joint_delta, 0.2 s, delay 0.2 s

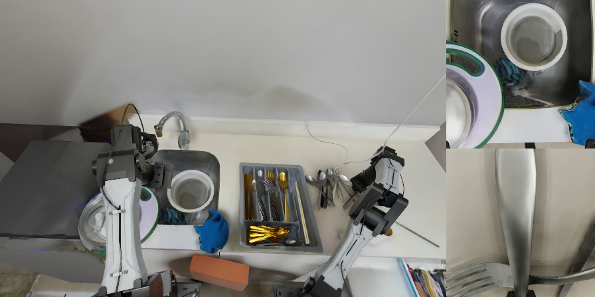R joints -36 146 132 -70 -1 116, 424 -526 23, 10 -5 -99, -47 88 -9, 9. L joints 13 78 98 -85 6 12, 274 277 293, 43 -1 -90, 0 -100 1, 92. Camera -69 72 877, 63 0 -78, 3 -100 3

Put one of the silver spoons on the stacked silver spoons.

R499455526471502494491
